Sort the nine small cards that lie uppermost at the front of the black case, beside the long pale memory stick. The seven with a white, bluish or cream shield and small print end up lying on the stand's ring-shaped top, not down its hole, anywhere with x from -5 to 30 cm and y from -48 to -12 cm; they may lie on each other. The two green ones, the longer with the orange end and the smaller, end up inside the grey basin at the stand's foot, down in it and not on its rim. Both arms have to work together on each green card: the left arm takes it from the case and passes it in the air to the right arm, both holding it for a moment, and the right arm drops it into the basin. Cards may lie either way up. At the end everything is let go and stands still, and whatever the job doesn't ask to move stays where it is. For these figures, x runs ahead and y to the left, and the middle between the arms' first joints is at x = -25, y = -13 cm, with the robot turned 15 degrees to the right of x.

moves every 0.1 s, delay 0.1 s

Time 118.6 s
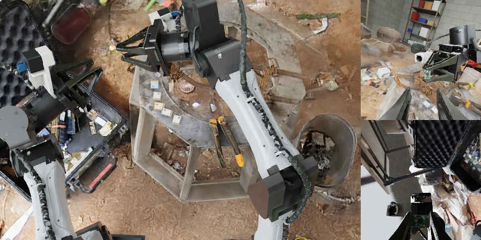C567 R470657357404525512522595477026 L455657348573487567561468428036

R584470528520526491500 L450538518462469479500
R590474522520527488500 L448550521456467477500
R592478518519528485500 L448554520453465478500
R593484510517529481500 L453559512452465481500
R594490505515530478500 L456565504450466484500
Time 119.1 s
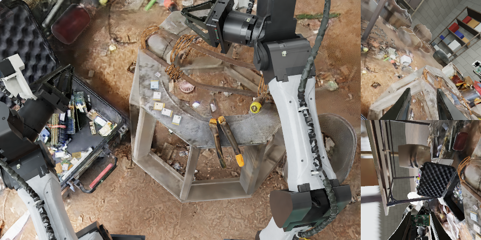C567 R505645369418526551527596494026 L437668353540507591568431475036

R595496496512530475500 L461575494447467487500
R596501491509530473500 L466581485444469490500
R596511483504530471500 L472582472442472495500
R595520479500530469500 L477580462441474499500
R593531472493529468500 L480579453441478504500
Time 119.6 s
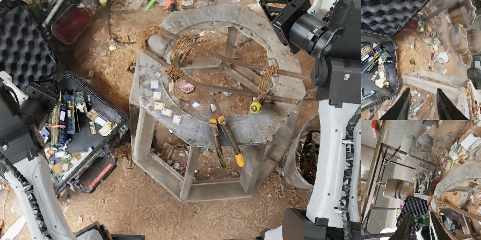C567 R543639367454531583552585497026 L423691352507558581554429546036

R591536467489528467500 L481578446440481507500
R587545462483525468500 L480582445441485511500
R583554458478523469500 L479585447443489514500
R576565457472519472500 L481588454454494512500
R569574457468516474500 L483589461464497510500
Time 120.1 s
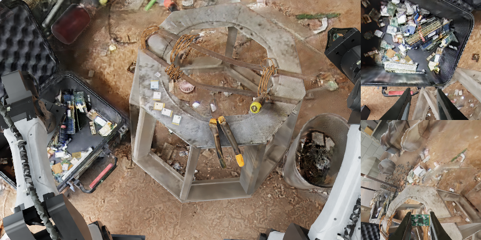C567 R578650354501549587575557468026 L416721339490596525545482588036

R560584462465511480500 L487583467476498506500
R552590465464508484500 L489574477486499505500
R542595473466504489500 L491556487494500503500
R536600479468502493500 L492543493
R529603487472500497500 L492531497
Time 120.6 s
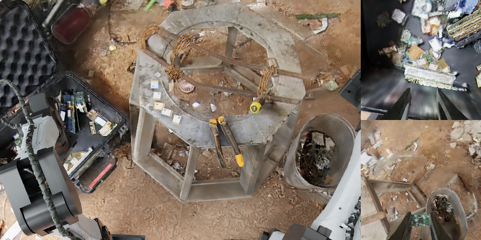C567 R598681342524575561580521443026 L413751329485599498543509590036

R524603491475499499500 L494526496
R516601493480499500500 L497518494
R510599494484499501500 L499512491497500499500
R504597491488499501500 L501508489496500499500
R500595490491500501500 L502507487495500499500
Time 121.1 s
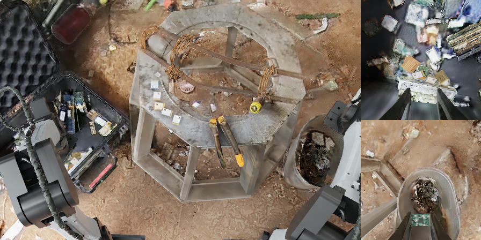C567 R602722337521591536581504442026 L411757331482598502543506590036

R496584488494500500500 L503507486494500498500
R495573488497500499500 L503507486494500498500
R497552492 L503506487494500498500
R499537494 L503505489495500498500
R502521498501502498520 L502503492497500499500
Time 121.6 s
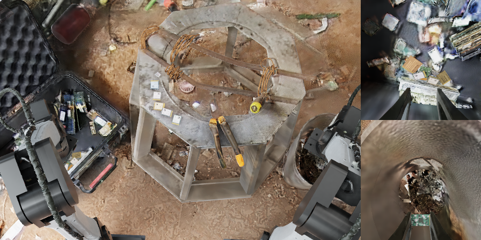C567 R599751331518594529582502443026 L411759330482598501543507590036

R502514498499502499520 L502501495
R501512496498502500513 L501500497
R498513493496502501500
R497513492496502502500
R496514491495502503500
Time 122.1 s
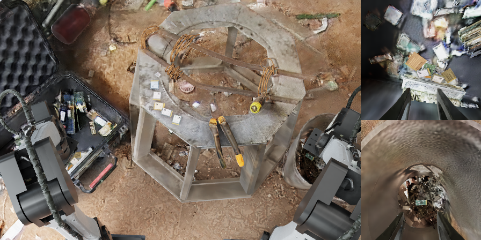C567 R601752333522592533582501443045 L411759328483599498543509590036

R496513491495502503500
R496509493496501502500
R497504494
R498502497
R498501498
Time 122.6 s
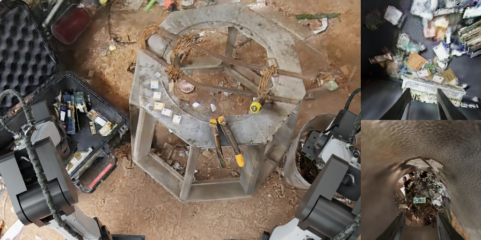C567 R600755331521593529582500443045 L411759328483599498543509590036

hold
hold
hold
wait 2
R500490501 L498507501501497500500
R500481501 L496515501502494500500
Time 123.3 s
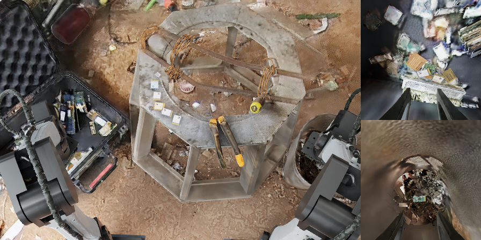C567 R600755330520594528581500442045 L411759328483599498543509590036

R501462502 L495520501502493500500
R504442506503500498500 L495524501501493500500
R505425508504500497500 L496520502501495500500
R503422504503500498500 L497515503501496500500
R499432499 L498509503501497500500
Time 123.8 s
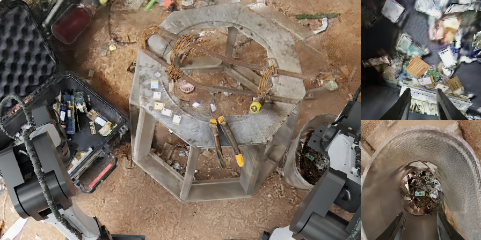C567 R600740331521593529581500442045 L410764327484599498539509592036

R496443495 L499507502
R494460493 L499507501
R494469493 L499507500
R495479494 L500507500
R498483498 L500505500
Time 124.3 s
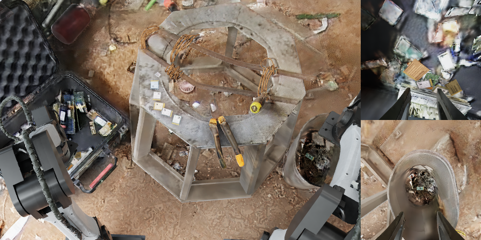C567 R600724331519594527581500442045 L410766328483599498538508592036

R500485501503500498500 L500502500
R502484503504500498500
R503484504504500497500
R503484504504500497500
R503485505504500497500
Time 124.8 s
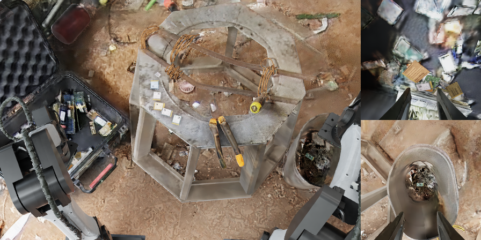C567 R599723330518595526581500442045 L409766328483599498537508593036

R502490503503500498500
R501496502
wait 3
L500502501
L500504501
L500506501
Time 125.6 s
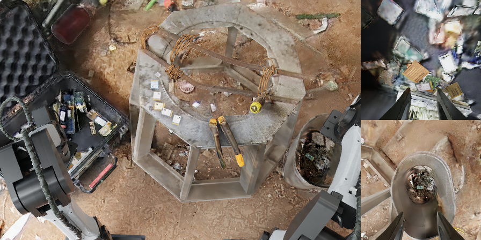C567 R600720331520593529581500442045 L409767328483599498537508593036

L500507501
L499506501
L499506500
L500504499
L500503499
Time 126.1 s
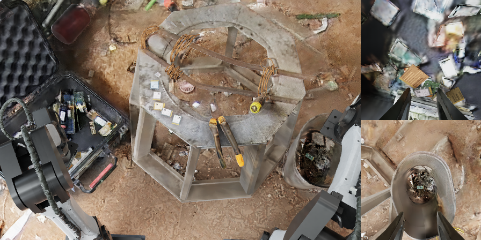C567 R600720331521593529581500442045 L409769328483599498536508593036

L501502499500501500495
L501502499500501500495
L501502499500501500490
L501501499500501499490
L501501499500501499490
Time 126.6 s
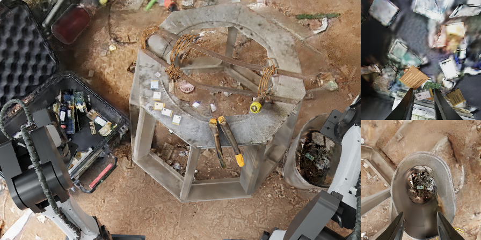C567 R600720331521593529581500442045 L409769328483599499536507593027

L501501499499501499490
L501501499499500499495
L501501499500500500495
L501501499500500500495
L501501499500500500505
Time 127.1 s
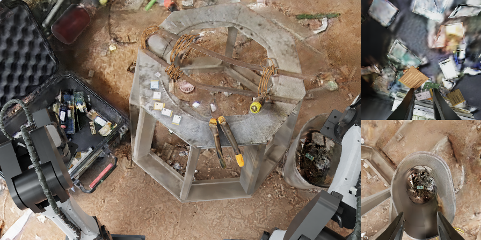C567 R600720331520593529581500442045 L409769328483599499536507593026

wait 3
L502490499499500500507
L504480499
L504458499
L503437501
L506414507504503501500
L512403505504506500500
